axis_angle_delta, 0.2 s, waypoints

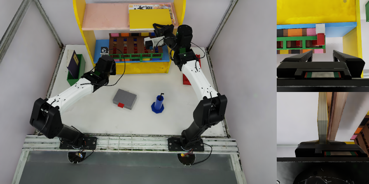R 475 -106 427, 79 61 0, 0 0 -100, 11. L 399 144 236, 88 2 -48, -1 100 2, 46. Camera -198 -24 969, 49 -1 -87, 1 -100 1

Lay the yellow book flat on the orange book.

right position: 0.0 0.0 -1.2; rotation: 0.68 0.15 0.72 0.5; gripper: 0.0
left position: 4.1 -0.5 -2.7; rotation: -0.48 0.13 -0.87 1.9; gripper: 4.6
